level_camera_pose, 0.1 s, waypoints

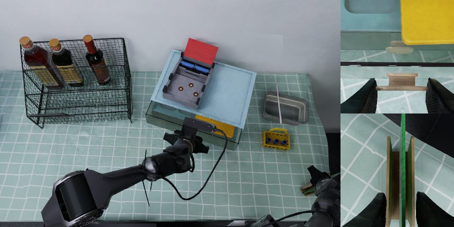R 507 834 145, 42 87 26, 51 1 -86, 25. L 73 813 296, 19 82 55, 95 0 -32, 39. Camera 937, 1 90 43, 100 -1 0
R627709286542587526551501414025 L518703324519582555595500468039

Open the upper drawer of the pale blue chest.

R624699284543587525550501413026 L516703317519582554595500468034
